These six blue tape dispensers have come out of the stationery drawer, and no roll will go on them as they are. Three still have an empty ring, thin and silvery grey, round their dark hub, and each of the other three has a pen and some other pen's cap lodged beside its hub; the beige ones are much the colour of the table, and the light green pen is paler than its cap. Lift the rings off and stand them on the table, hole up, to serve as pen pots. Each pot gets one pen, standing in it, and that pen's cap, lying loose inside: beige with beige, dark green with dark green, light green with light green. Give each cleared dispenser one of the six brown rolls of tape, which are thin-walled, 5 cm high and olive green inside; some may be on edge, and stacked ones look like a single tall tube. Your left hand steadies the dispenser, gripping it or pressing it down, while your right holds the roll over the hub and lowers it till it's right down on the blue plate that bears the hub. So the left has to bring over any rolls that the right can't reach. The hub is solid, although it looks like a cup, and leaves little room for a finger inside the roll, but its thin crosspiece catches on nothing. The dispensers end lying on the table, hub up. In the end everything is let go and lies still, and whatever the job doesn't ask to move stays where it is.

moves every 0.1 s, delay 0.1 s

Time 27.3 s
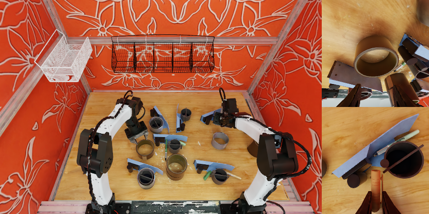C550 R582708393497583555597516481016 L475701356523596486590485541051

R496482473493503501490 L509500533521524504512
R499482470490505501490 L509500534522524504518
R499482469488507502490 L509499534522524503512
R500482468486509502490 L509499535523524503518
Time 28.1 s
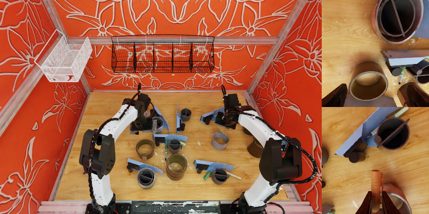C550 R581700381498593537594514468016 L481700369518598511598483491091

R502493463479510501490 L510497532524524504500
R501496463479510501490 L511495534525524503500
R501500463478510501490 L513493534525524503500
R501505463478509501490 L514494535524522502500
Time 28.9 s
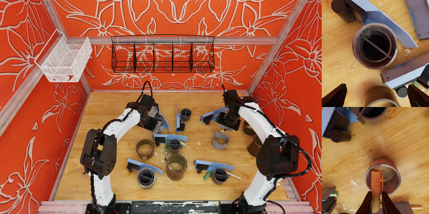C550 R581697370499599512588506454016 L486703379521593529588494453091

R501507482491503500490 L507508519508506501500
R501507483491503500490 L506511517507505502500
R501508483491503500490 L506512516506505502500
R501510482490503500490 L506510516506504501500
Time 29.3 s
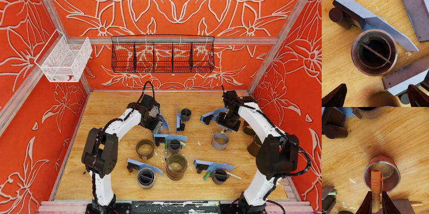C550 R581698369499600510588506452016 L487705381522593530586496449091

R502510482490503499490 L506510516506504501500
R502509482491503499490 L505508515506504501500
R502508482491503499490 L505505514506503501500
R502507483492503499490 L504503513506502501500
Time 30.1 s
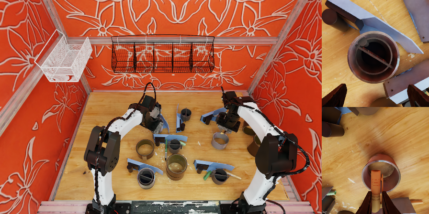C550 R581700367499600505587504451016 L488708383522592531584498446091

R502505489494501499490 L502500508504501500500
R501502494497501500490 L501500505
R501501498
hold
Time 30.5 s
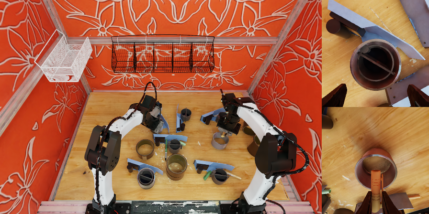C550 R581701364499600500586501449016 L489708385523591534584500445091

hold
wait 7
R499508504500499501490 L502508504
R498517507499499503490 L505516508501500500500
R499526507 L506519511
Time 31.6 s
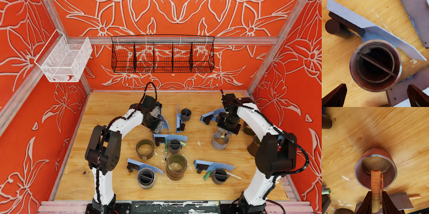C550 R581702364499600500586501449016 L489709385522591534584500445091

R499530506 L507515512501500500500
R499528504 L508508512
R499522505 L509501513
R499518506 L509495515504500498500
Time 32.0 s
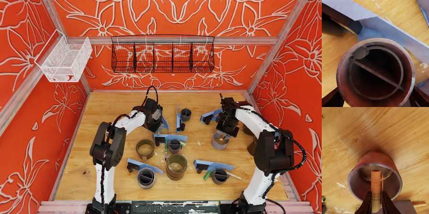C550 R582709364497600498585501448016 L489717386521593531584500445091

R499516505 L509493514504500498500
R499514504500498499490 L509493513503500498500
R500511503 L508492513503500498500
R500511501 L508492513503500498500
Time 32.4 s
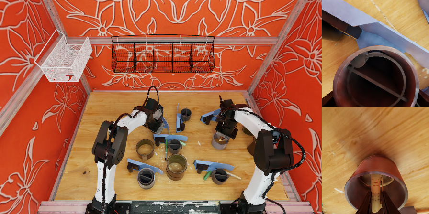C550 R582713365497600499585502448016 L490718389521593531584500445091

R500511499 L508492512503500499500
R499513497498498500490 L508493513503500499500
R499509499 L507492511503500499500
R499506501 L506492508503500499500
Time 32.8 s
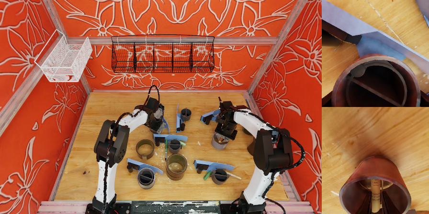C550 R582716364497600498585502448016 L492719390521592532583500445091

R499505501 L505491507503500499500
R499505501 L505490507503500499500
R499505500 L505490507503500498500
R499505500 L504490507503500498500
R499504500 L504492506
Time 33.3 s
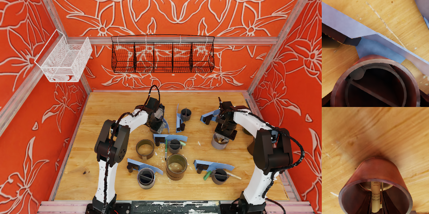C550 R582717364497600498586501448016 L492719391521592532583500445091

R500502500 L503493505
L502495504
L501497502
L501498501
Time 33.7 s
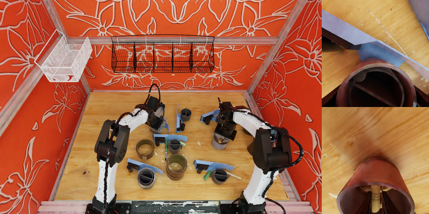C550 R582717364497600498586501449016 L493717392522592534583500445091

hold
hold
R500500500500500500514 L500499500500499500460
R500500500500500500506 L500499500500499500460
R500500500500500500505 L500499500500500500460
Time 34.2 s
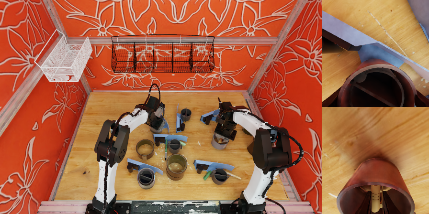C550 R582717364497600498586501449025 L493717392522591534583501445082

L500499500500500500460
L500499500500500500460
hold
hold
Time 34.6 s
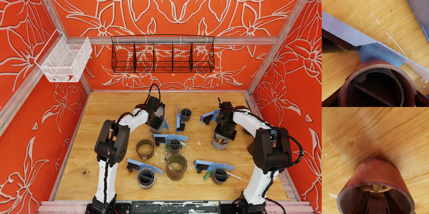C550 R582717364497600498586501449022 L493717392522591534583501445082

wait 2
R500488497499500499500 L498488496
R500477493 L497476491498501501490
R501465494500502500500 L496461491499501501490
R501455498504503500500 L497447492501500500490
R503455495506509500500 L497443493
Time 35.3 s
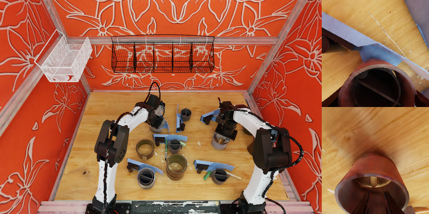C550 R582714363498600495586499450022 L493713392521592533583500445082

R504459489507514500500 L496446492502500499490
R507470481505519500500 L504456489501499499490
R508480476504522500500 L511464484500499500490
R509489473501523500500 L524474478500501500490
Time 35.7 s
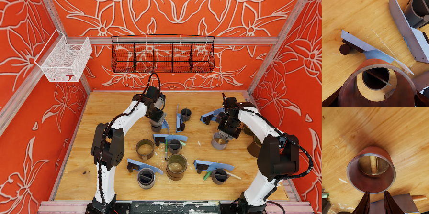C550 R583704359497600501579503439022 L495697392523590537584501445082

R509492475501522500500 L532479475
R507491483502519500500 L528484477500501499490
R506492484502518500500 L527486479501501499490
R506492486503518500500 L527488480
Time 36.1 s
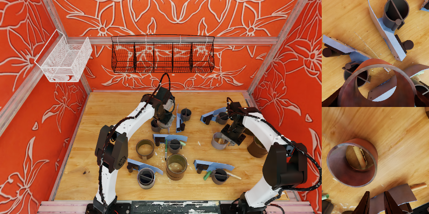C550 R584704353497600500569502428022 L506694385525590535581500441082

R506493485503519500500 L529489479501500499490
R506493486503519500505 L533489478501501499490
R506493487503519500505 L535491477501502499490
R506494488503519500500 L533496478500502500490
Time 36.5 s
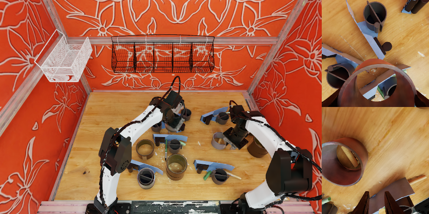C550 R586704348497600500557501418025 L517691378527590535579500439082

R506494487503519500500 L532502479499502501490
R506494487503519500500 L532506479498501502490
R506495487503519500500 L532510480497501503490
R506496487503519500500 L532511478497501503490
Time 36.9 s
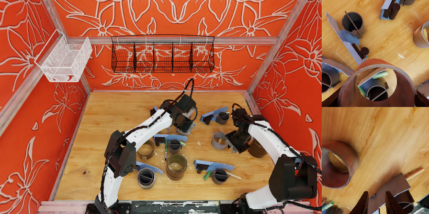C550 R587704343497600500543501410027 L531689370531588535576499435082

R506496487503519500500 L531510479498501503490
R506496488502519499500 L530510479498501503490
R506497488502520499505 L531510480498501503490
R506498486502520499505 L532512480498501503490
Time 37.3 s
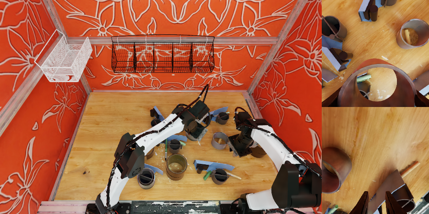C550 R588704339497600501529502404028 L543689363533589533573499431082

R507498485501520499500 L529513481498501504490
R507497485502521499500 L528519483498500504490
R508498484501523499500 L528523485498500503490
R507499485501519499500 L519523490499499503490
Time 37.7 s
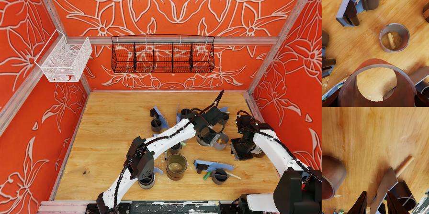C550 R590705334497600501509501400031 L558691356535588531570498429082

R508499483501521499500 L512531495499499503490
R508500480500522499500 L509537500
R509501476500524498493 L505545503
R508501476500523498493 L501552504499499504490
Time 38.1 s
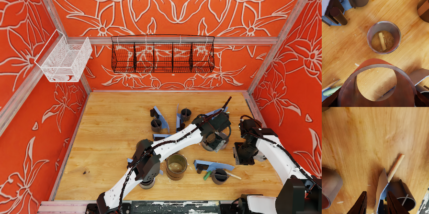C550 R591706330497600501493501400030 L562696353535589530569498428082

R507500481500518498500 L498547504499499504490
R508502481499517498500 L499536505
R509503482499516498500 L499530504501499501490
R509504481499515498500 L498528502500499502490
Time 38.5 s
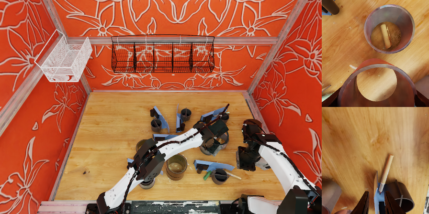C550 R592707324497600502476501403025 L562708353532590529570499428082

R507501486500512498500 L498520502
R506502488500509498500 L497519503
R505504489499507498500 L495521502500499503490
R505505489499506498500 L493522500499499504490
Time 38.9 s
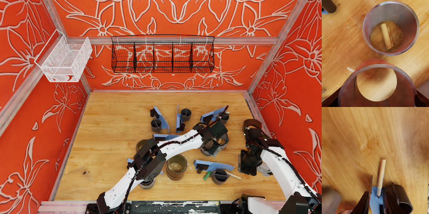C550 R594709321497600501467501406025 L562711353533590529570498428082

R505504491500506498500 L494521500499500504490
R505504492500506498500 L493522500499499504490
R505504492500506497500 L493524500499499505490
R505503494500505497500 L493523500499500505490
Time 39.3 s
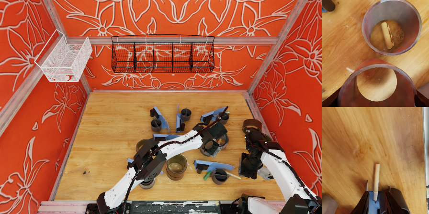C550 R594711317497600499464498407025 L562712353532590529570498428082

R505501496501504497500 L493521501499499504490
R505499498501503497500 L493518501499499504490
R505498498501503497500 L493517500499499504490
R505498498501503497500 L493517500499500504490
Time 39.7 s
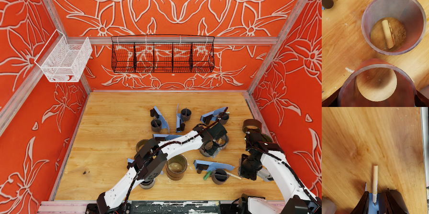C550 R594712317497600499463498407025 L562713353532590529570499428082

R505498498501503497500 L493517500499500504490
R504499498500502498500 L494515500499500504490
R503500498 L496511500
R502500498 L498505501
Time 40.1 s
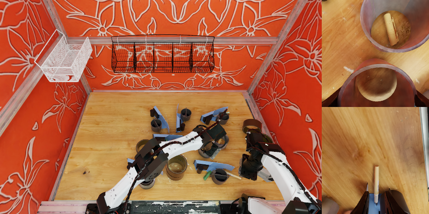C550 R595711317499600501461501408025 L561717353529591528570500428082

R500500499
hold
hold
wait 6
L499500500500500500514
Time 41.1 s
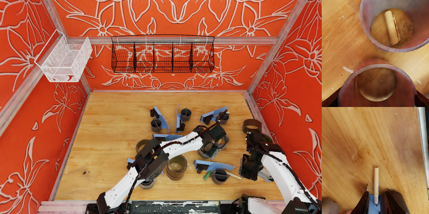C550 R595711317500600500460500408025 L561717353529591528570500428082

L498500501500500500511
L499500501500500500510
hold
hold
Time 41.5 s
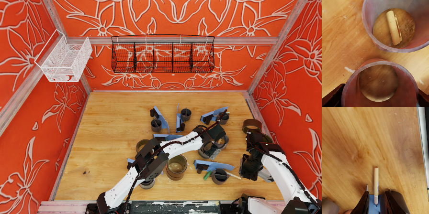C550 R595711317500600500460500408025 L560717353528591529570501428091

L501500498
R501509504502500500500 L501500498
R501519508504501500500 L501499498
R501518508504501500500 L502498498
R500518508504500500500 L502498498
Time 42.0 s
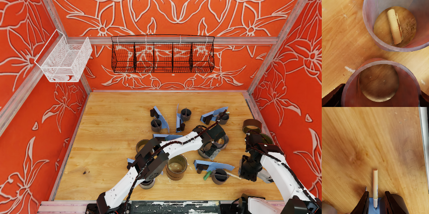C550 R595714316500600499460499408025 L560718353528592529570501428091

R500516509504500500500 L502498498
R500515506 L502498498
R500514504 L502497499
R500512504 L502497499
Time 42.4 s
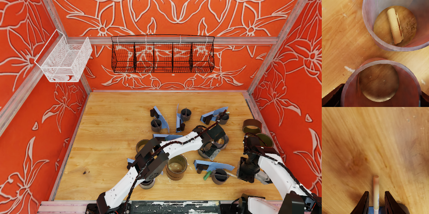C550 R595719317500600500460500408025 L560718353528592528570501428091

R500511504 L502497499
R500511503501500500500 L502497499
R500510504 L501497500
R500509503 L501497500
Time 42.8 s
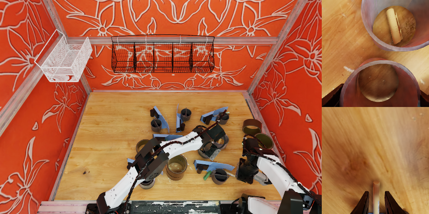C550 R595723317500600500460500408025 L560718353528592528570500428091

R500508501 L500498500
R500508499500500500500 L501498500
R500507500 L500498500
R500504501 L500497500
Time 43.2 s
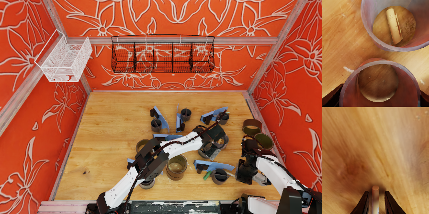C550 R595725316500600499460499408025 L560718353528592528570500428091

R500503502 L500497501
R500502501 L500497501
R500502501 L500497500
R500502501 L500497500
R500502501 L500497500
R500502501501500500476 L500498500
